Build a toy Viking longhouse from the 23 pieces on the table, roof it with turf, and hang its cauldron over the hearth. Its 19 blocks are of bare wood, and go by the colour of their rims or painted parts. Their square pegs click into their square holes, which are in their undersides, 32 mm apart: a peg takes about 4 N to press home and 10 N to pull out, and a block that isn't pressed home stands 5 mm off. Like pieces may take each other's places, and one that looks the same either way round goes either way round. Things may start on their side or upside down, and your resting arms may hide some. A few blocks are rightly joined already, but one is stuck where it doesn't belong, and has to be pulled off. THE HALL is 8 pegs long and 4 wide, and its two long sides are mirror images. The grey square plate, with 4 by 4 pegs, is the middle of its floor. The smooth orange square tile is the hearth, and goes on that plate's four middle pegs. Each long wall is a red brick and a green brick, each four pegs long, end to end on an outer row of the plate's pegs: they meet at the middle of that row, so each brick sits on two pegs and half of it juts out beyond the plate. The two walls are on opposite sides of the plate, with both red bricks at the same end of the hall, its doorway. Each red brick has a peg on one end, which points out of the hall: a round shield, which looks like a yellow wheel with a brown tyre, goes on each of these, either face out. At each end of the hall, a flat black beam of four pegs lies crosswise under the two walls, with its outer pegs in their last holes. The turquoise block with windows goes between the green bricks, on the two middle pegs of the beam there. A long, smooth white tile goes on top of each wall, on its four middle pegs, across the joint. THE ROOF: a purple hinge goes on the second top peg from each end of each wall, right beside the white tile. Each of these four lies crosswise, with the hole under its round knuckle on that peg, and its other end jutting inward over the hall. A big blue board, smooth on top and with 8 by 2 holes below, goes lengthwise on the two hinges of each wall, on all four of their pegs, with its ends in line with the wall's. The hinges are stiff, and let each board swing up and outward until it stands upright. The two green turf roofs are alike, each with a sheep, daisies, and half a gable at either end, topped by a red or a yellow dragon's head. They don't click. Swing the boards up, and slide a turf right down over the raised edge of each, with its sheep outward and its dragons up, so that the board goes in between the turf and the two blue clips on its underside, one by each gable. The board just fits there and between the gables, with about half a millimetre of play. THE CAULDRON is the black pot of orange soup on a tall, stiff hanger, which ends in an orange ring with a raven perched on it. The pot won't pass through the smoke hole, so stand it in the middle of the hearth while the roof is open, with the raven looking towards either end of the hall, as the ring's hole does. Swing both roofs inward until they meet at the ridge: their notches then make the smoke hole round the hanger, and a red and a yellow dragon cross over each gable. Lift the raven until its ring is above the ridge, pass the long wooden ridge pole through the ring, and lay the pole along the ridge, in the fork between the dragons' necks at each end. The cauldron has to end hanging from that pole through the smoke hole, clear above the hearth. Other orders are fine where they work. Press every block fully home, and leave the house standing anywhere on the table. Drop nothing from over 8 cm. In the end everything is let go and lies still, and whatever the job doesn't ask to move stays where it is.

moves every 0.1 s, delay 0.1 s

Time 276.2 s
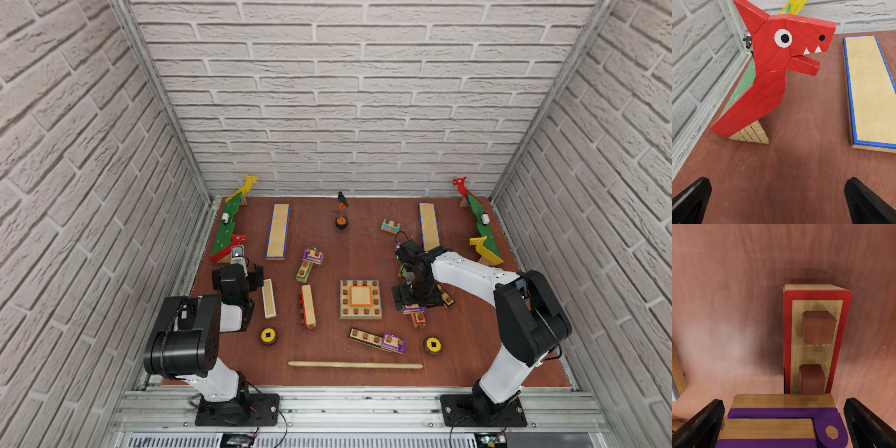C551 R559719349501600500600499508088 L425709380473543586596520521093

R503502498
R503502498
R503502498
R503502498
R503502498
R503502498
R503502498
R503502498
R503501497
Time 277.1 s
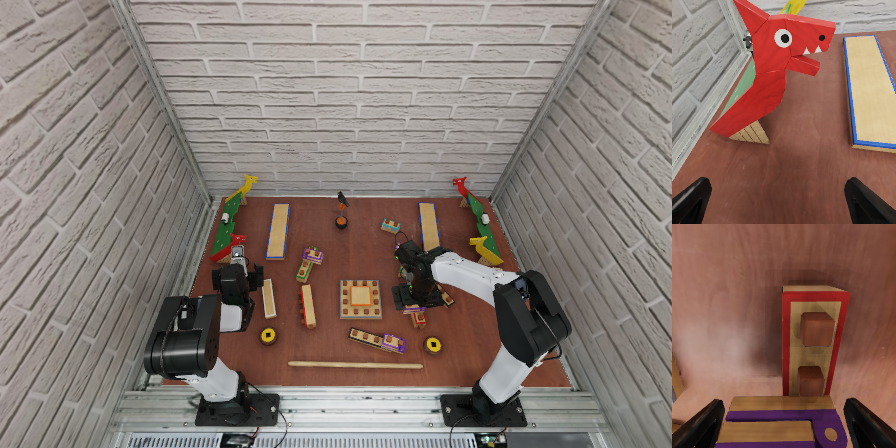C551 R559719349502600500600498509088 L425709380473543586596520521093

R502501498
R501501498
hold
hold
R500500499499500500460
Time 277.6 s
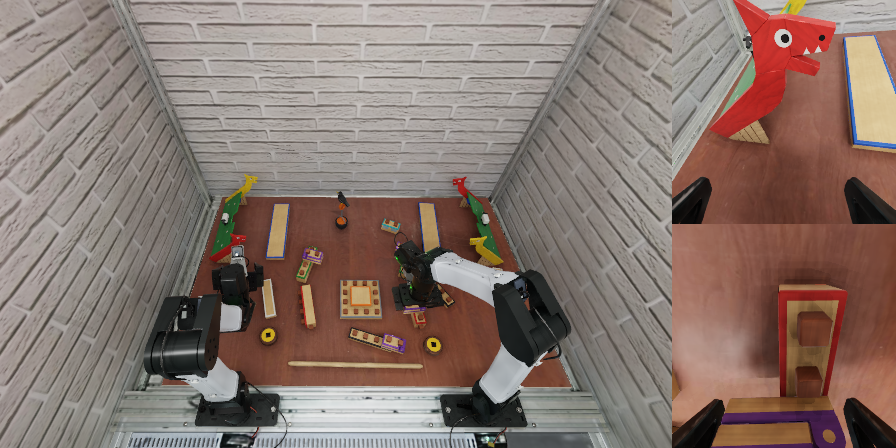C551 R559719349503600500600497508088 L425709380473543586596520521093

R500500499499500500460
R500500499499500500460
R500500499499500500460
R500500499499500500460
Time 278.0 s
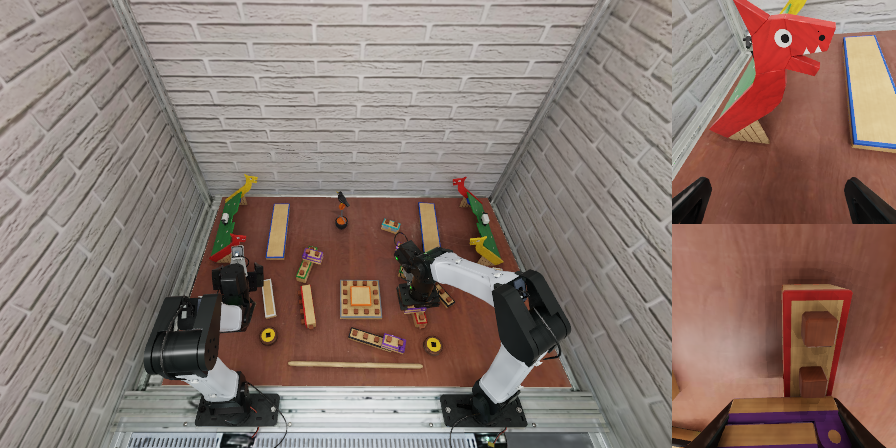C551 R559719349503600500600497508063 L425709380473543586596520521093

R500500499499500500460
R500496499
R500492499
R500482499
R500473500
R500459503
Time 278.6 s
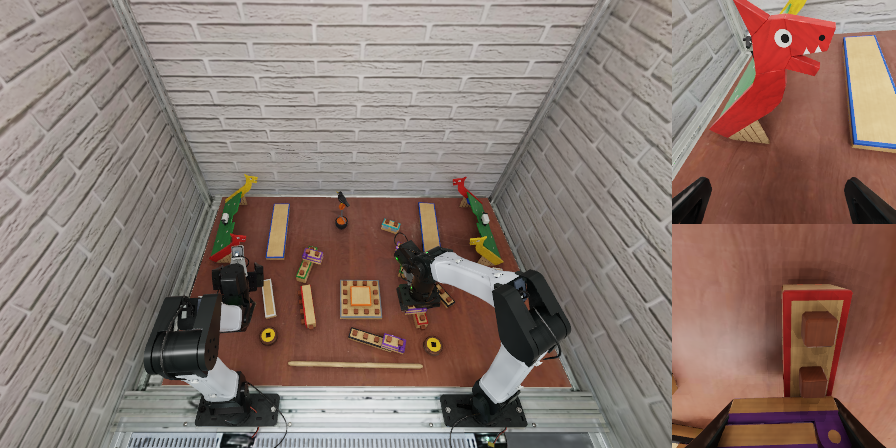C551 R560718348504600498600496508063 L425709380473543586596520521093

R500450505502502502490
R509445509503511502490
R519443513503521502490
R536455520502536501490
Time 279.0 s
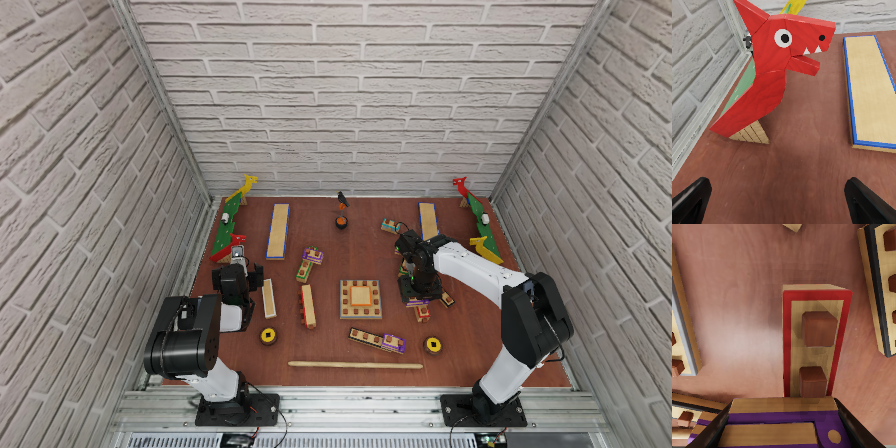C551 R560707350504600498600496505063 L425709380473543586596520521093

R550466525502549501490
R559483524501557501490
R561495523501560501490
R557506520501557501490
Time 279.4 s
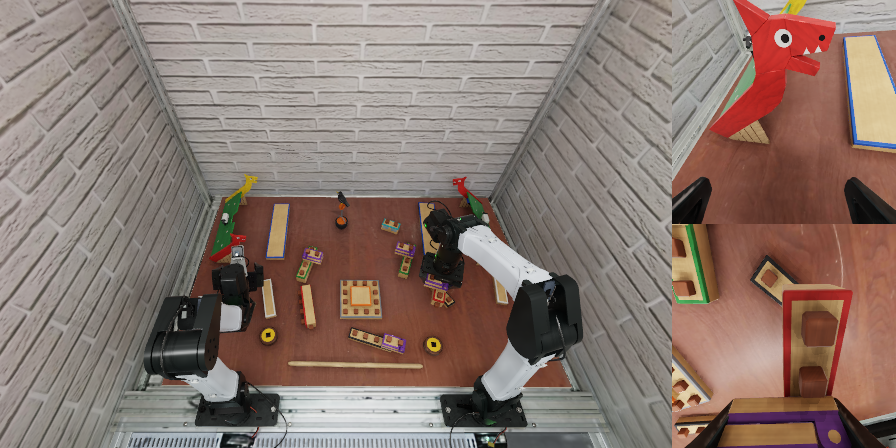C551 R576699359504600499591496458063 L425709380473543586596520521093

R552511518502553502490
R537512516504540502490
R524514514505529502490
R510515509504516502490
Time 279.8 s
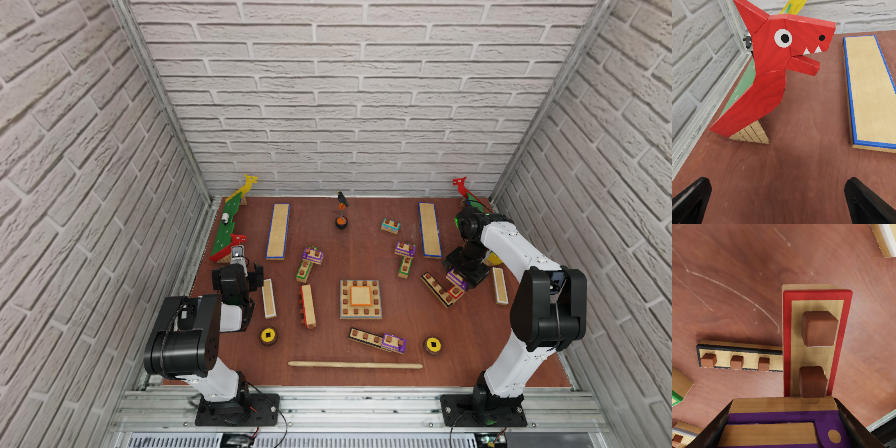C551 R593704362503600496558495419063 L425709380473543586596520521093

R502514506503508502490
R499509505503504502490
R499505505503503502490
R500502505503502502490
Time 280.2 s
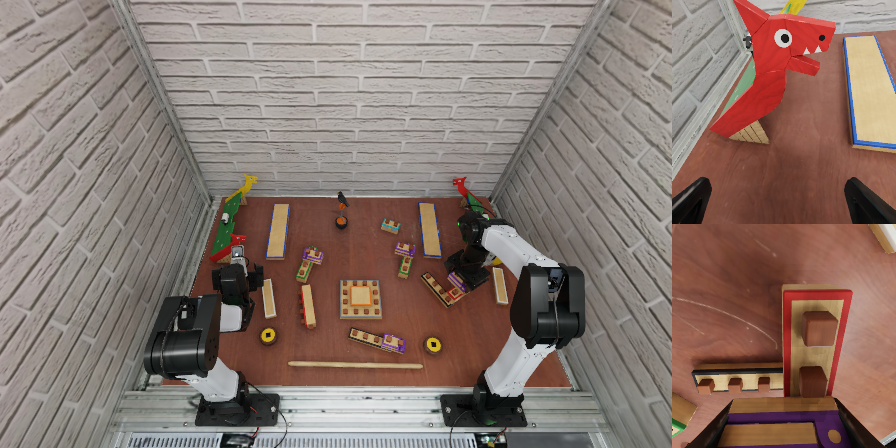C551 R595709363503600496551495414063 L425709380473543586596520521093

R500500504502502502490
R500499503
R499499502
R499498502
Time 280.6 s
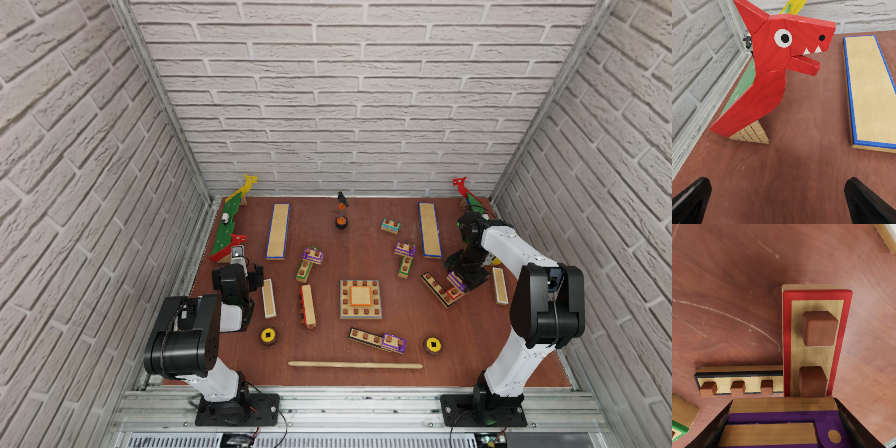C551 R595709364503600497550496414063 L425709380473543586596520521093

R499498502
R500498502
R500498502
R500498502
R500498502
R500498502
R499498502
R500498502
R501498501
R501498501
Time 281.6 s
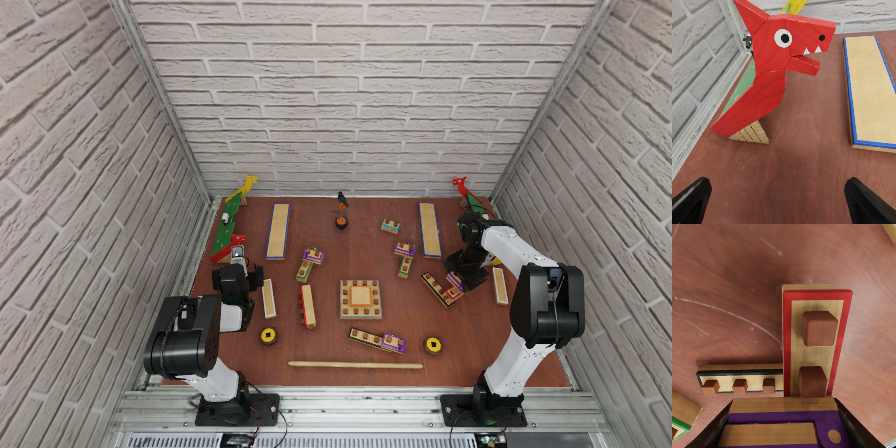C551 R594709364502600497550497414063 L425709380473543586596520521093

R501498501
R501498501
R501498501
R501498501
R501498501
R501498501
R501498501
R501498501
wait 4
R500499501
R500500501
R500502501
R501503500
R501505500
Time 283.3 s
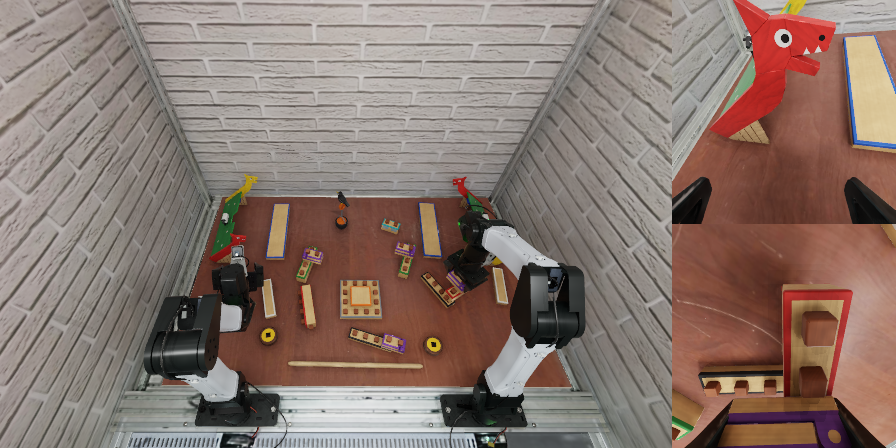C551 R594709364501600498549498413063 L425709380473543586596520521093

R501507498
R501507497
R500507497
R500506498
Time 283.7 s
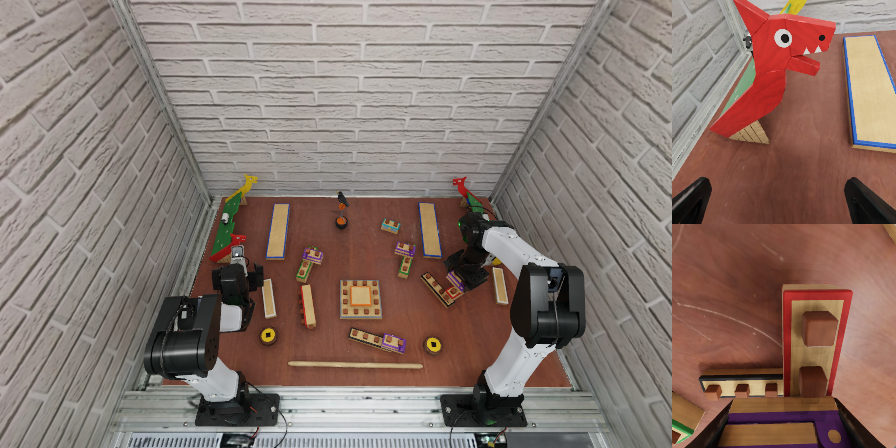C551 R595710365501600499549499413063 L425709380473543586596520521093

R500506498
R500505497
R500505497
R500505497
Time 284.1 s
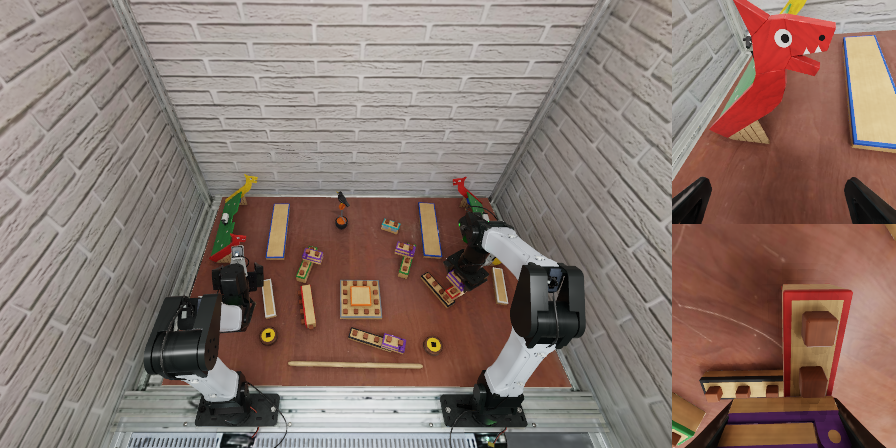C551 R595711365501600500549499413063 L425709380473543586596520521093

R500504497
R500504497
R500505497
R500504496
R500505496
R500505496
R500504497
R500504497
R500504497
R500504497
R500504497
R500504497
R500504497
R500503497
R500503498
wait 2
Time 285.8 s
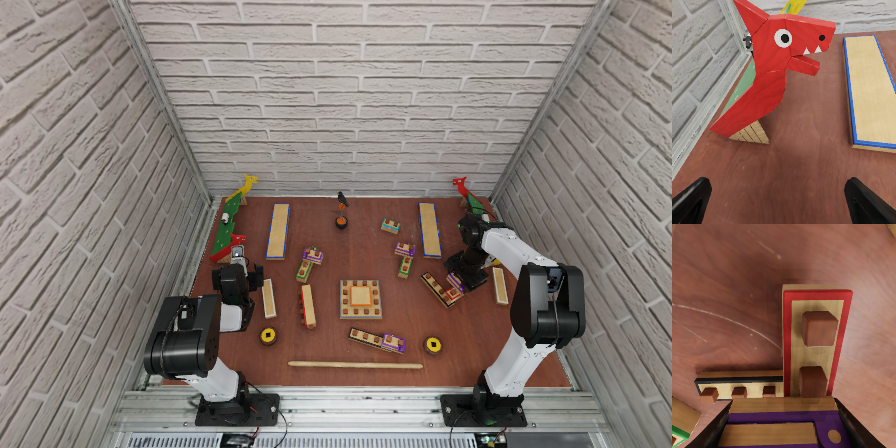C551 R595711364501600499549498413063 L425709380473543586596520521093

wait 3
R500502500
R500503500
R500504500
R500504500
R500504500
R500504500
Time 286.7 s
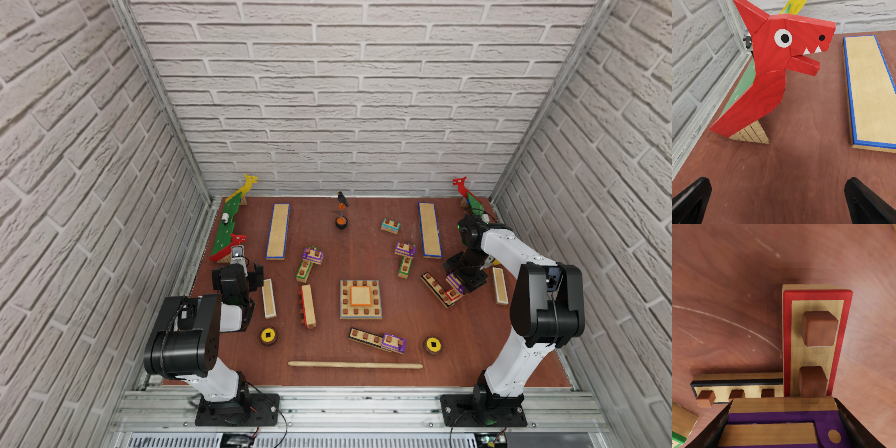C551 R595712364501600498549498413063 L425709380473543586596520521093

R500504500
R500504500
R500503501
R500503500
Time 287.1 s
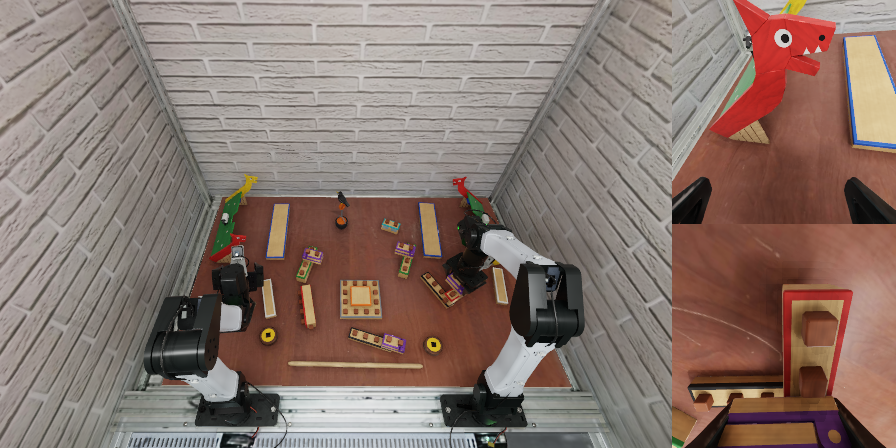C551 R595714364501600498549498413063 L425709380473543586596520521093

R500502501
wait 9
R501505499
R501508499498500499490
R503516497497500498490
R504522497496500497490
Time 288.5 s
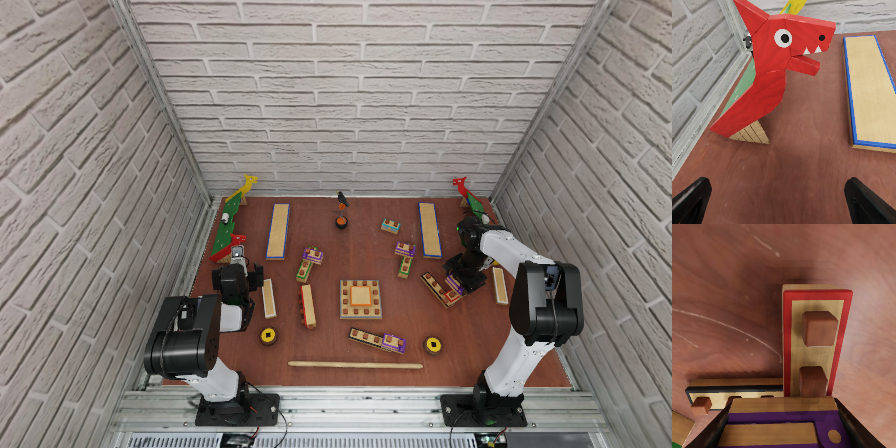C551 R595715364501600498549497413063 L425709380473543586596520521093

R505522496497500497490
R506526495496500496490
R506525495496500496490
R506525495496500497490
R505525495496500497490
R505525495496500496490
R505522496497500497490
R504519496497500497490
R502512497498500498490
R501505499500500499490
R501502499
R500500499500500500490
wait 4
R500496499
R500492499
R500482500
R500471501
R499458501501499500490
